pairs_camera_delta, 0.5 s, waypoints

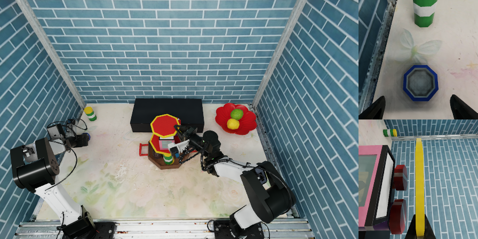R -12 37 807, -75 -52 41, 2 -64 -77, 6. L -553 105 999, -7 -9 99, 100 -7 7, 83. Camera 890, 1 -64 -77

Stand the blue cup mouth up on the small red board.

R: position x=+1 y=+11 z=+24 rotation rx=-0.2 ry=-2.8 rz=-4.5 grip=-6 | L: position x=+1 y=-2 z=+38 rotation rx=-0.2 ry=+0.3 rz=-0.1 grip=+1
